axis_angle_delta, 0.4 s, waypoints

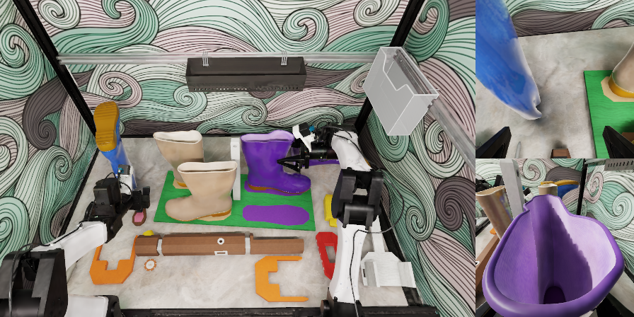R 465 -190 213, 10 98 -14, 99 -10 0, 82. L 390 310 114, 85 2 -53, -2 -100 -8, 94. Camera -127 -56 888, 64 1 -77, 0 -100 -1

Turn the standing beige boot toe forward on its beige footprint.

right position: 0.1 -0.5 0.0; rotation: -0.12 -0.71 -0.70 0.8; gripper: 8.3
left position: -1.2 -5.0 4.7; rotation: 0.11 0.28 -0.95 22.7; gripper: 8.9
